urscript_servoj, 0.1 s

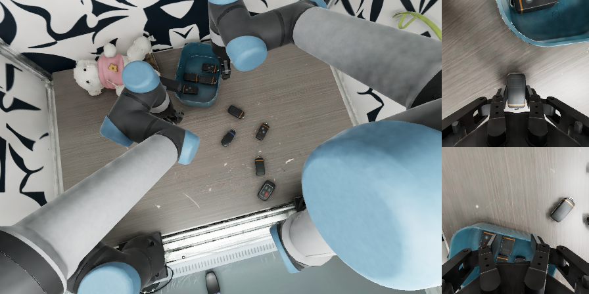R joints -173 -70 103 -123 -90 103, 551 -103 113, 0 0 -100, -99 10 0, 53. L joints -218 -74 125 -140 -90 -8, 447 124 32, -1 1 -100, -50 -86 0, 30. Camera 160 3 744, 20 -5 -98, -24 -97 0
servoj([-3.0202, -1.2201, 1.8055, -2.1512, -1.5719, 1.7947]) # right
rq_move(95) # right
servoj([-3.8098, -1.2934, 2.1767, -2.4445, -1.5690, -0.1399]) # left
rq_move(166) # left

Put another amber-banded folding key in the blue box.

servoj([-3.0635, -1.4007, 2.0004, -2.1659, -1.5733, 1.4630]) # right
rq_move(94) # right
servoj([-3.8232, -1.3704, 2.0875, -2.2834, -1.5720, -0.0061]) # left
rq_move(254) # left
